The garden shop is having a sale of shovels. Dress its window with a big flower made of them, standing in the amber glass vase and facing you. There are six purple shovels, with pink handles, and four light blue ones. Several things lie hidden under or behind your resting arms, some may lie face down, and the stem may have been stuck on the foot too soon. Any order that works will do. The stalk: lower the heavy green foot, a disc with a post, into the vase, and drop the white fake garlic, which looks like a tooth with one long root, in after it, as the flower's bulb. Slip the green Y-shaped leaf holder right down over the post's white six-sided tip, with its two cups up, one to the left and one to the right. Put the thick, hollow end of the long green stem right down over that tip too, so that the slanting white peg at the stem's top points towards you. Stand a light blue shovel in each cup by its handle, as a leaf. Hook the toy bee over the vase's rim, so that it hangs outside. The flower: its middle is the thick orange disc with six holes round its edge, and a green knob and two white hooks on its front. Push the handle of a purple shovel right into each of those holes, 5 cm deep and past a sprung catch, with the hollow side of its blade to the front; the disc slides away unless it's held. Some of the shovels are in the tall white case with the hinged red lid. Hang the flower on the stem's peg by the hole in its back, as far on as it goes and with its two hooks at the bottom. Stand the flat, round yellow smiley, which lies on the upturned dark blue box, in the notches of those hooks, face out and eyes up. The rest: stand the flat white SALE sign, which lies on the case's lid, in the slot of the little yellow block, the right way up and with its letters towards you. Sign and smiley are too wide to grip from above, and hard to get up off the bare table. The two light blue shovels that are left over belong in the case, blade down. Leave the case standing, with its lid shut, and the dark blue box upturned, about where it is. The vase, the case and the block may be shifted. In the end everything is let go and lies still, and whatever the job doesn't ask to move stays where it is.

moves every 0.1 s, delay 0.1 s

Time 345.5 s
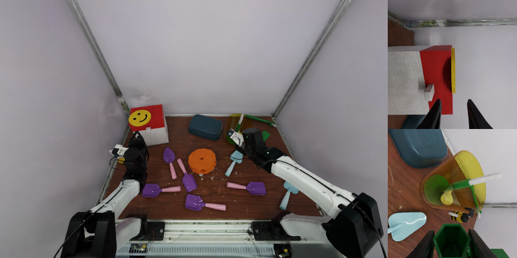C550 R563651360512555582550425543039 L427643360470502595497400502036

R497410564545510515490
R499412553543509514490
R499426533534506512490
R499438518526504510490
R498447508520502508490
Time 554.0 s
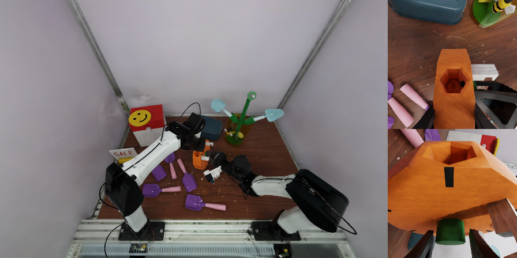C550 R520668341429519568472404498042 L506655348531589532593477473042

R496500503
R498500501
hold
hold
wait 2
R500499500500500500460
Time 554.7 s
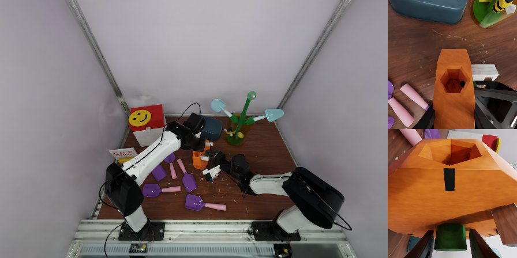C550 R519669342429519568472404498042 L506655348531589532594477473042

R500499500500500500460
R500498500501500500469
R499498500501500500469
R500498500501500500469
R500498500
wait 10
L500500500500500500522
L500500500500500500522
L500500500500500500520
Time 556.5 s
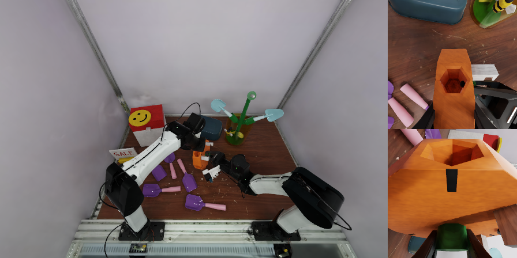C550 R519669342429520568471404498032 L506655349531589532593477473052

R501499501
R502499502 L499501499
R502499502 L499501499
R502499502 L495490495
R501499501 L490479491
L486465487
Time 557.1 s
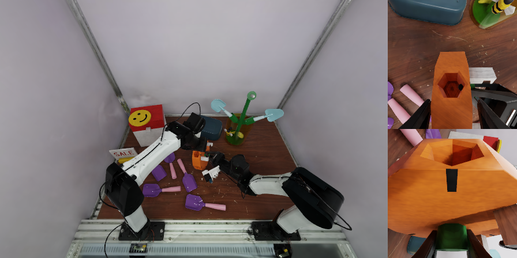C550 R518669342429520568471404497032 L506655348531589532594477473062

L482454486
R496501496495501498490 L473460491500496501500
R492503491491503495490 L465472495498492503500
R490506484485506488490 L449489504495484506500
R488508477480508482490 L436500510493477508500
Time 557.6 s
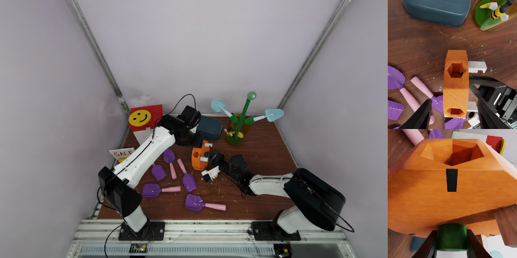C550 R517669340431524568468405501032 L499645348529590532595478478062

R496511476479511475490 L432518511488474510479
R507519477479514469490 L434533509484473511479
R520525479482516463490 L445554501478476511489
R528526479484516459490 L453570494473479511500
R533519483489515456490 L461577484470482510500
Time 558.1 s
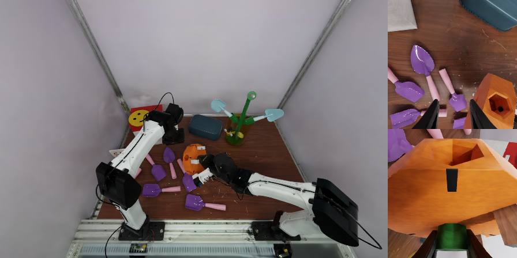C550 R510665332446551567447417520032 L475656353511597522598486512042

R534512487492513455490 L465574479470483509500
R534511492495511454490 L473559476474486507500
R536511494497509452490 L479546476478488506500
R535509497499507451490 L488525480486493503500
R533504500500505451490 L493510485491496502500
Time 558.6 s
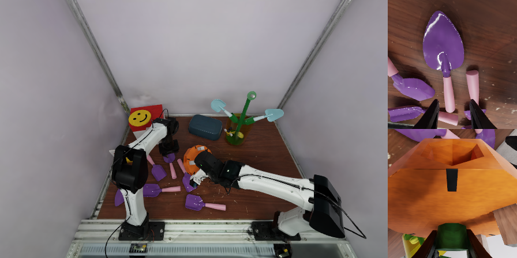C550 R512662330479569569421446530032 L464682348500600491595503531042

R530502504501503451490 L495501489495497501500
R528500507502501450490 L496499491496498501500
R527502506502499454490 L496499491496498501500
R526502504501498458490 L496499491496498501500
R527502499500498467490 L496499491496498501500
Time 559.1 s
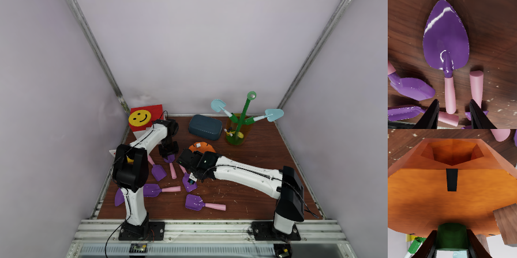C550 R512660334510569572407480532032 L464683346500599488594504533042

R524500497499499475490 L496499492496499501500
R523500495499499481490 L498500493497500501500
R520500495499499483490 L499500496
R518501495499499484490 L500500498
R517502495499499485490
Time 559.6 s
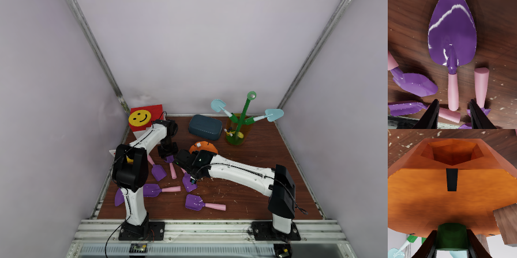C550 R514660335518567573406490532032 L463683344500599485594506534042

R516502495499499487490
R513502496498499489490
R511502497498499492490
R508502497498500494490
R505501498499500497490
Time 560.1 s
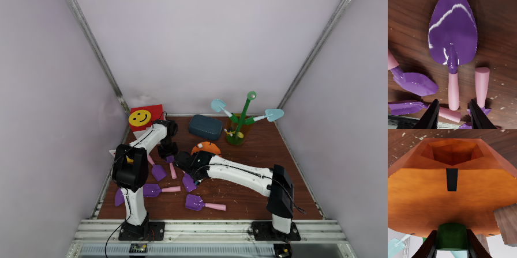C550 R517660335524564573405500531032 L463683344499599484594506534042

R502501499
hold
hold
hold
L500509499
L499518497501500501500
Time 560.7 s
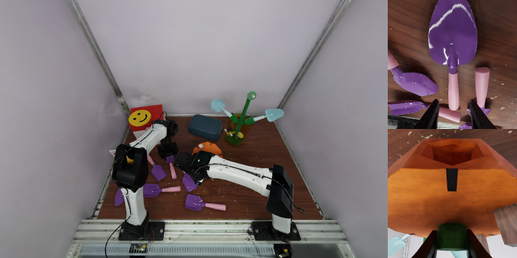C550 R518660334526564572405504531032 L463683344499599484594506534042

L500526497
L500526500503500501500
L501522505505500501500
L502519506505500501500
L502514507505500501500
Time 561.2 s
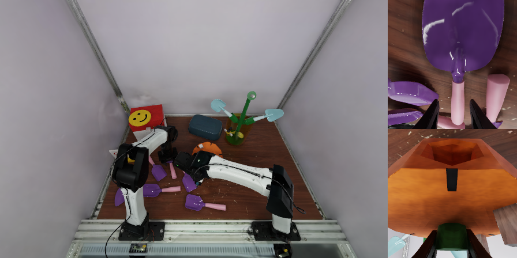C550 R518660334526564572405504531032 L462692340499598482594508534042

L502512506505500501500
L502511505504500501500
L501512504503500501500
L502511505
L501512504
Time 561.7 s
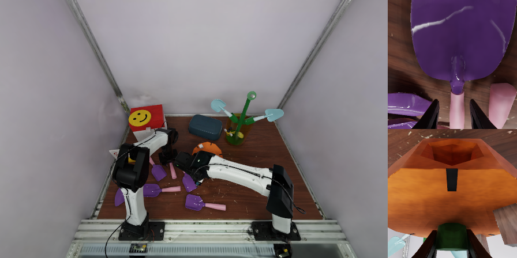C550 R518660334526564572405504531032 L462696341499599484594507535042

L501511503
L501510502
L501507502
L501506502
L501505502
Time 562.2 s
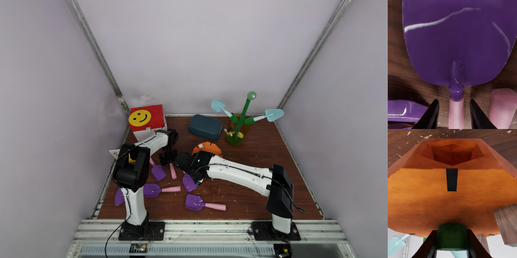C550 R518660334526564573405503531032 L462698341499599485594506535042

L500505502
L500505501
L500503501
hold
hold
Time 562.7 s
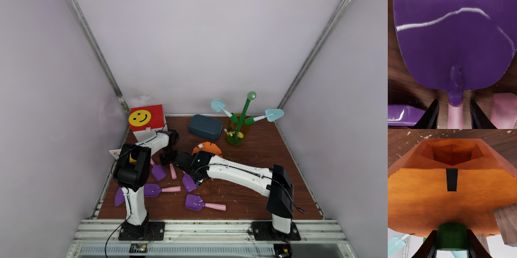C550 R518660334526564573405503531032 L462699341498599486594507535042

L500500501500500500460
L500500501500500500460
L500500500500500500480
L500499500500500500483
L500499500500500500483
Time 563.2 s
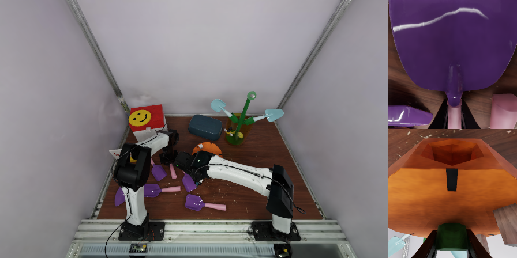C550 R518660334526564573405503531032 L462699341498599486594507535018

L500499500500500500483
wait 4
L501486501
L501473502501500500490
L505450507504499500490
L508431510507499499490
L511416512511498499490
L511409511513497498490
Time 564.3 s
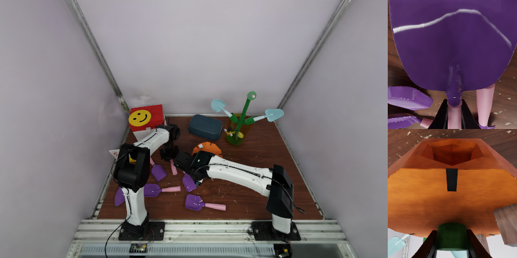C550 R518660334526564573405503531032 L465688345498599490593506535018

L512411509514494498490
L512415508515491497490
L515427518516487494490
L518435529518483490490
L519454541517481487490
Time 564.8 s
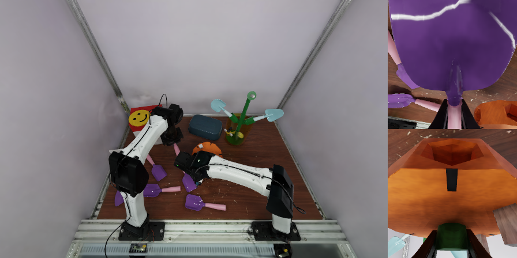C550 R518660334526564573405503531032 L472657355503599513590491543018

L522476550515480486490
L522502549511483486490
L522512547510485486490
L518515536510489488490
L514517528510493489490
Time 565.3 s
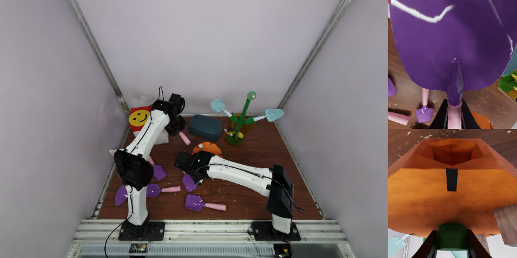C550 R518660334526564573405503531032 L479652370510595529577474558018

L516517513508496492490
L519507502508498493490
L518488502510499493490
L514475505512500493490
L507471509512499494490
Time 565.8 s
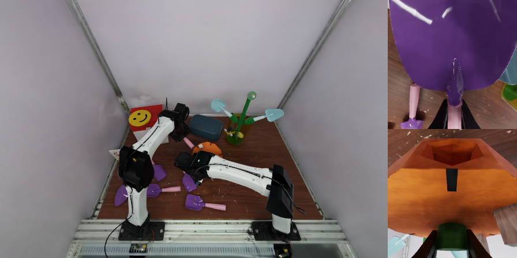C550 R518660334526564573405503531032 L483666370511596527573474563018

L502476508509499495490
L501481506507500496490
L501483505506500497490
L501484504506500497490
L501488502504500497490
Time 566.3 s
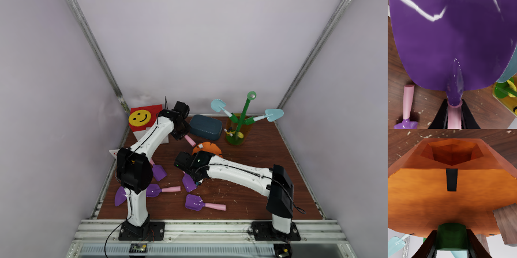C550 R518660334526564573405503531032 L484661372514593534572467561018

L501494502
hold
L501503500
L501503500
L500503500
